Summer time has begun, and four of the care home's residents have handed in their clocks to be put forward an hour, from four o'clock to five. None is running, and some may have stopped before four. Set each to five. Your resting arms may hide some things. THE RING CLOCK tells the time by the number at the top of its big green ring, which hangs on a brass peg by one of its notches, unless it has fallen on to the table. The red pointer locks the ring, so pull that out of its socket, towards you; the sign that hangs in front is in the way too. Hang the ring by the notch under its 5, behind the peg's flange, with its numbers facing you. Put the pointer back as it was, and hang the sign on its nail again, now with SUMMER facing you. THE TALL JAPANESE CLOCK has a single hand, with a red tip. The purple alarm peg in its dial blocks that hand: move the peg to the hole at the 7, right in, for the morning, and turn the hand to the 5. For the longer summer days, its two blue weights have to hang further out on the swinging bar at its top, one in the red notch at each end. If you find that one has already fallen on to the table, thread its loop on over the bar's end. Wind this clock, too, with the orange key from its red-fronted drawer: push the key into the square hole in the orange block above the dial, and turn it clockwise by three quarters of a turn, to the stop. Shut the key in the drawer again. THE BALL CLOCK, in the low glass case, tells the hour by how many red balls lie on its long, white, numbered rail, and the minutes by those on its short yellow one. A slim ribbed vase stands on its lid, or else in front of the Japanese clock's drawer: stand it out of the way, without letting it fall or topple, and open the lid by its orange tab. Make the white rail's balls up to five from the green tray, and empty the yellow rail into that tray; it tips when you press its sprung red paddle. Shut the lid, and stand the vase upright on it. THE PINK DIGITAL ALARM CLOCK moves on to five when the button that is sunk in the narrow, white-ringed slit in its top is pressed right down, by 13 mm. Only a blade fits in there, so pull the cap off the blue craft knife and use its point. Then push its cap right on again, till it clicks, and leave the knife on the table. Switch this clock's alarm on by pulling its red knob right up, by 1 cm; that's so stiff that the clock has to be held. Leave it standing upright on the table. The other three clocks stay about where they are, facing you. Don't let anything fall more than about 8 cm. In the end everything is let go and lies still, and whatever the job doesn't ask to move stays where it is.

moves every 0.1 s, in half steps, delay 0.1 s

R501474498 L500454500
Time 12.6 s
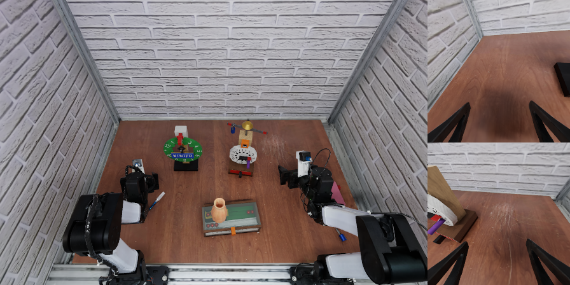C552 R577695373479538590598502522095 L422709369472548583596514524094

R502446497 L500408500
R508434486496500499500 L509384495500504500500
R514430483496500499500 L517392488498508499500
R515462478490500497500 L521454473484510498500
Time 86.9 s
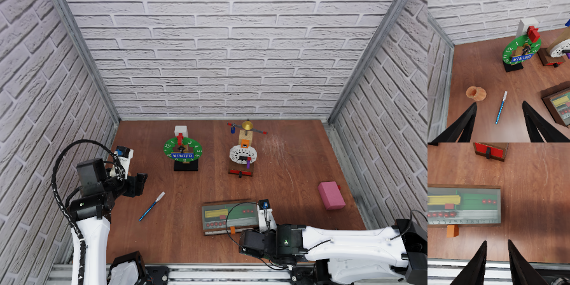C552 R545698310496585553599496513034 L434666345517563576598498479072

R556508483474488500500
R572510486474488500500
R548504484479488504500
R546510483479486504500
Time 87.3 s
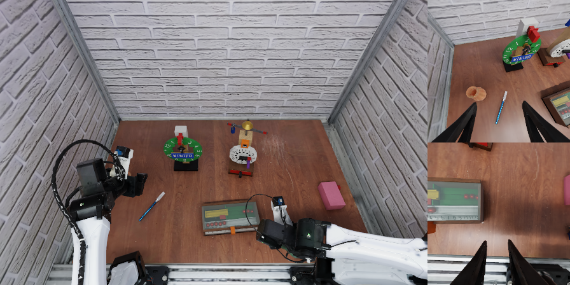C552 R557698310498589546599495514034 L434666345517563576598498479072

R551516484478484503500
R566518488476486504500
R542510485479484507500
R538512484479478507500
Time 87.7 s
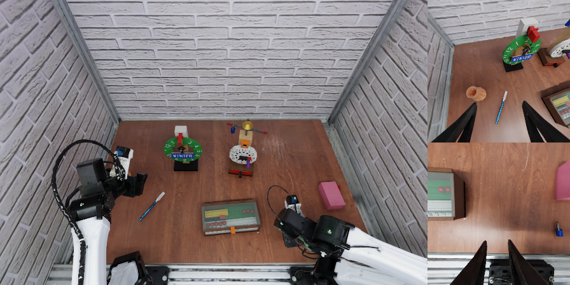C552 R570700310501592538599494513034 L434666345517563576598498479072

R538514487479476507500
R556518491477478507500
R530510491483476509500
R526510493486470512500
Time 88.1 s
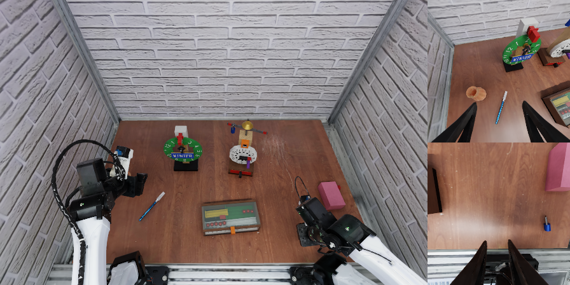C552 R583703308505596527599492510034 L434666345517563576598498479072

R527510498487464513500
R550512504487472513500
R527506508493468512500
R526506513496462512500
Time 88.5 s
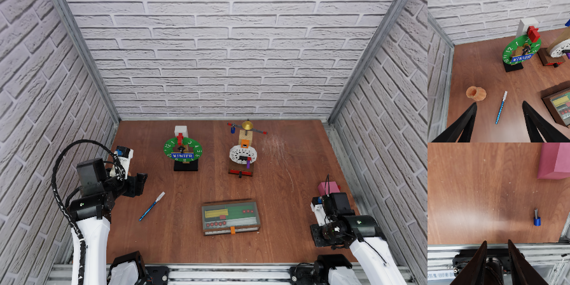C552 R594706305504599515599494512034 L434666345517563576598498479072

R532504520499462512500
R557506525498472509500
R541500532505472507500
R548494543512472504500
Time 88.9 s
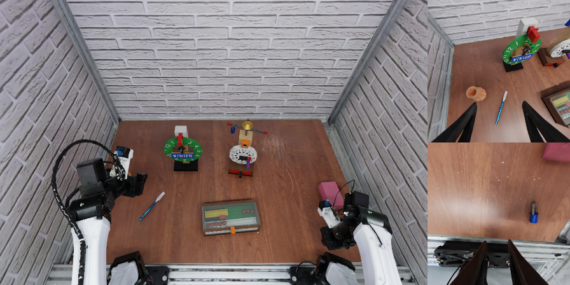C552 R602710302500600501598500520034 L434666345517563576598498479072

R560492547512474501500
R574494545510480500500
R564496545510480500500
R557496540511482496500
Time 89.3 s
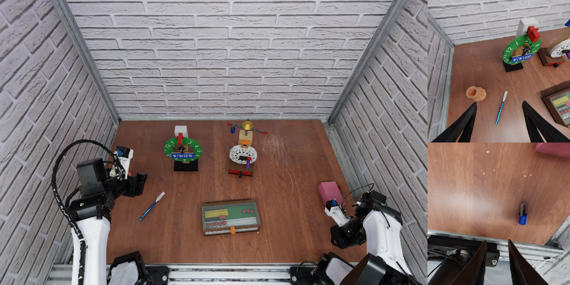C552 R611711303496600495596505526034 L434666345517563576598498479072

R553492539512484494500
R552492538512488494500
R547494534511490496500
R538494533512492494500
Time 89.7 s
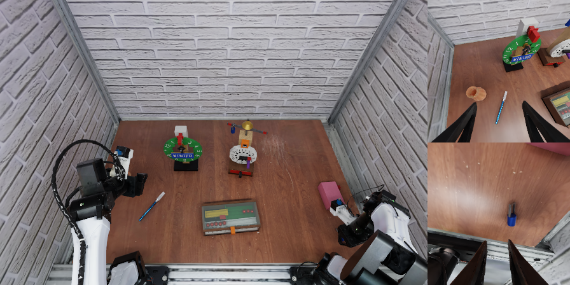C552 R617712304497600492595505531034 L434666345517563576598498479072

R531492532514494496500
R524498531514496496500
R521502532515498497500
R518506532514498498500
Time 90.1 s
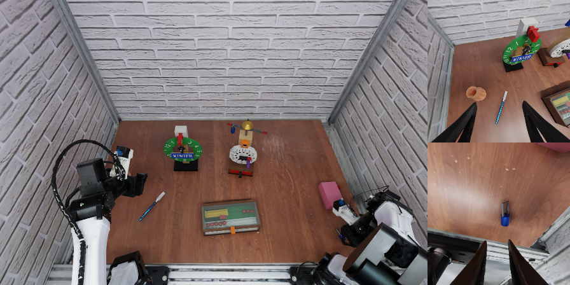C552 R620713304498600492594505533034 L434666345517563576598498479072

R515510530514498498500
R512506527514498498500
R509502525514500498500
R505500522513500500500
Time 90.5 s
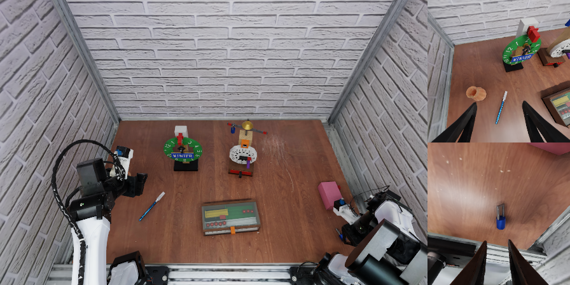C552 R622714305499600493594503533034 L434666345517563576598498479072

R502500520512500501500
R502500520512500501500
R500500520512500501500
R501500518510500500500
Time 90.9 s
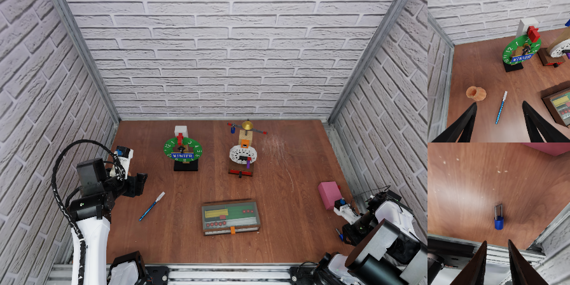C552 R623714306500600494594502533034 L434666345517563576598498479072

R498500516509500502500
R496498512506500502500
R495498506
R498498503
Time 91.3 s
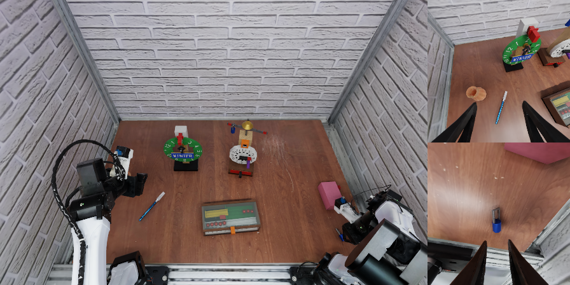C552 R622714308499600497594502533034 L434666345517563576598498479072

hold
hold
hold
R498514506500496500500
R498526509500494500500
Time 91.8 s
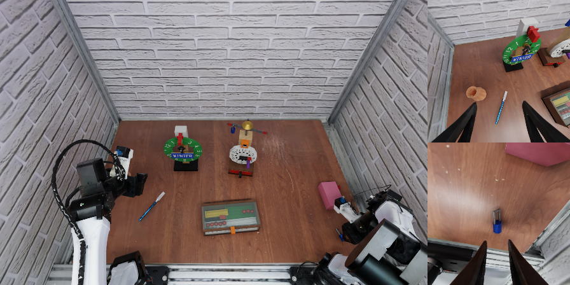C552 R622715308499600498594502533034 L434666345517563576598498479072

R497536510500492500500
R498536509500494500500
R503530510
R504524508
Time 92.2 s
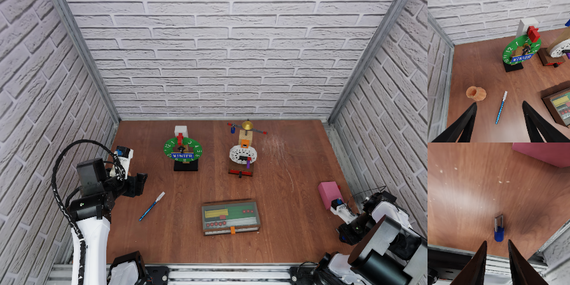C552 R621720308499600497593502536034 L434666345517563576598498479072

R504518508
R501518506
R500520503
R499522502
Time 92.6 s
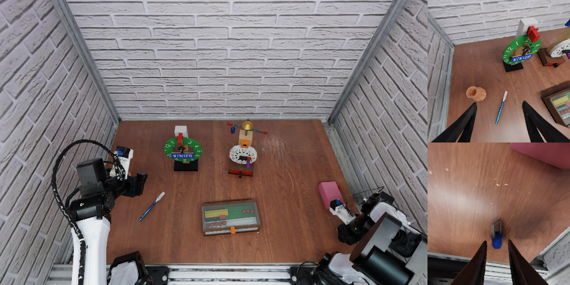C552 R622722309499600498593501536034 L434666345517563576598498479072

R499520502
R500512503
R500508503
R500506500
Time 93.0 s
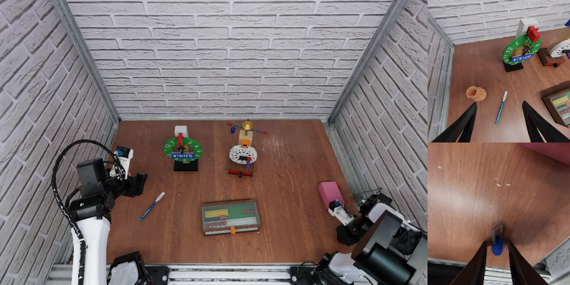C552 R622724309500600498593501536034 L434666345517563576598498479072

R498506499
R498506499
R498504499
R497504498
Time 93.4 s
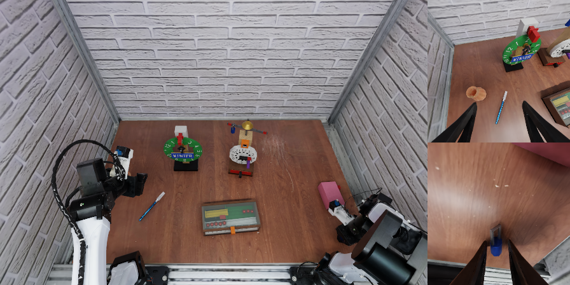C552 R622724309500600498593501536034 L434666345517563576598498479072

hold
hold
R500500500500498500494
R500500500500498500494
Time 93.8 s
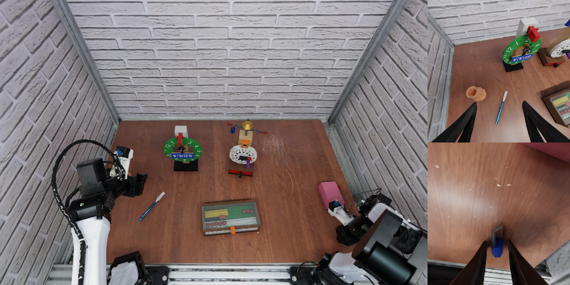C552 R622724309499600498593502536032 L434666345517563576598498479072

R500500500500498500488
R500500500500500500488
R500500500500500500488
R500500500500500500490
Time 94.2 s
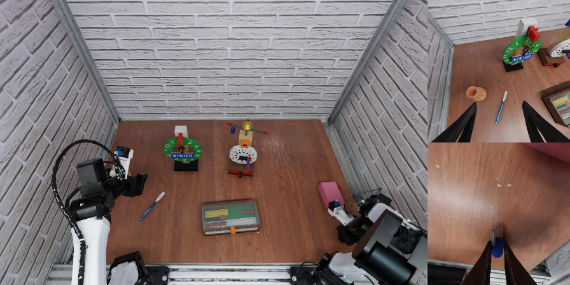C552 R622724309499600498593502537017 L434666345517563576598498479072

R500500500500500500491
R500500500500500500491
R500500500500500500495
R500500500500500500495
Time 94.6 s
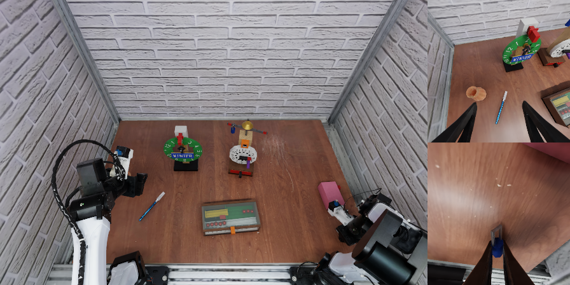C552 R622724309499600498593502537016 L434666345517563576598498479072

R500500500500500500495
R500500500500500500504
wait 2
R499468502
R498436503
R488420516509500505500
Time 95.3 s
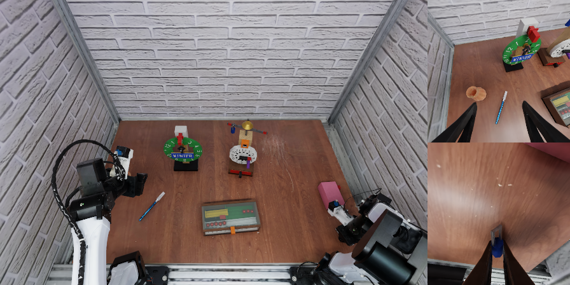C552 R621722309499600497593502537017 L434666345517563576598498479072

R479420527518500506500
R456436537526500515500
R440446544531500522500
R452458538526502518500
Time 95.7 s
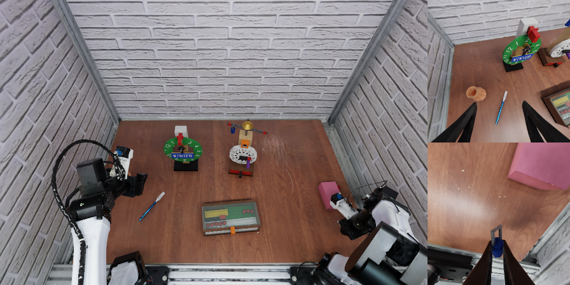C552 R617713314495600508592501540017 L434666345517563576598498479072

R454454548532504518500
R453448557536504518500
R460454550533504516500
R457450558538504517500
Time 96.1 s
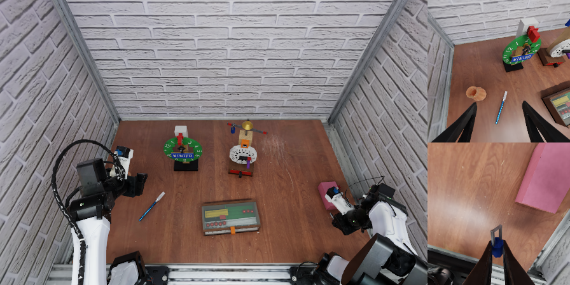C552 R610708321487597523591502542017 L434666345517563576598498479072

R453448563541506519500
R461454556536504516500
R459452559538506517500
R453452563540506521500
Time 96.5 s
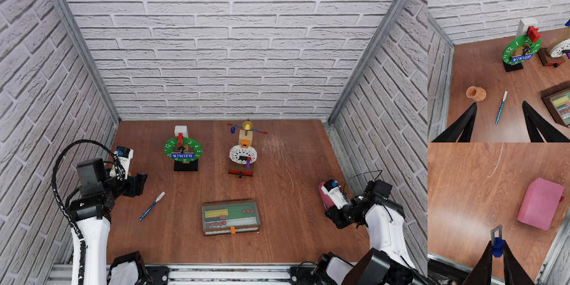C552 R604702327480591537591502542017 L434666345517563576598498479072

R461460553534504519500
R460454557538506520500
R456448565542506521500
R463454557538504517500
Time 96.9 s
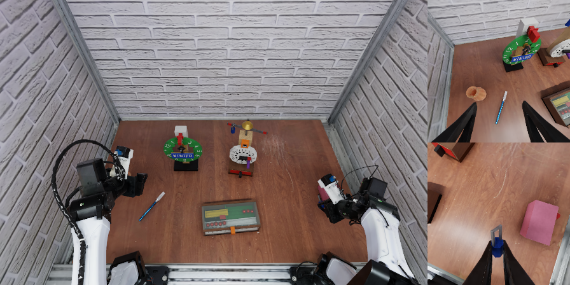C552 R596699334473582550590504543017 L434666345517563576598498479072

R463446563542504518500
R461440572544506519500
R466448560539504515500
R464438566545504517500
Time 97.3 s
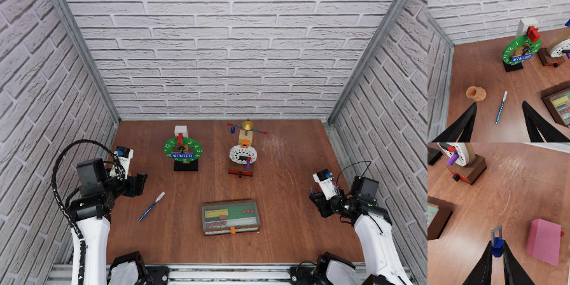C552 R589695341466572561589504545017 L434666345517563576598498479072

R463432573548506520500
R470438563543504516500
R466428570546504519500
R466418575551506520500
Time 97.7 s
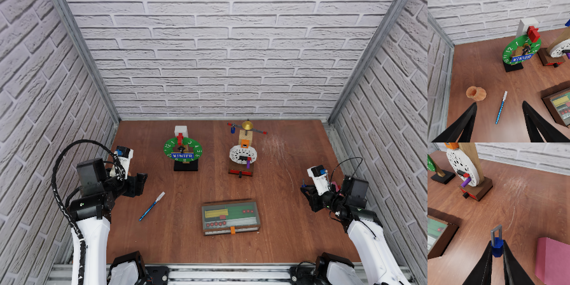C552 R583691347461560570589505545017 L434666345517563576598498479072

R470426563546506516500
R470422568548506517500
R472416575552510518500
R478424567547510514500
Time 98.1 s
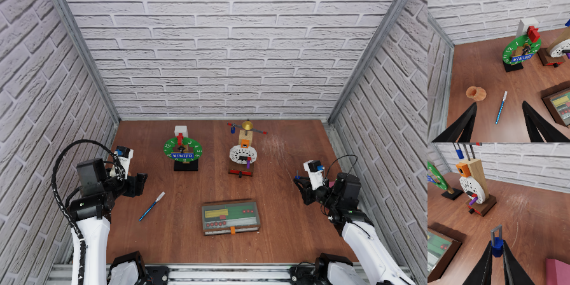C552 R575687355455545577587505548017 L434666345517563576598498479072

R477414568550510517500
R477404571556512519500
R479410562550510517500
R481410556550510517500
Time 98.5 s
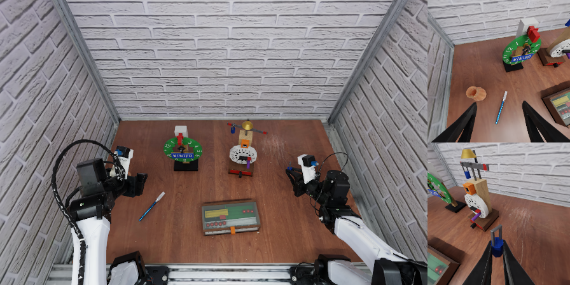C552 R568684362451531581586505550017 L434666345517563576598498479072

R488404554550512517500
R486410550549510516500
R493418541542510515500
R500420536537510511500
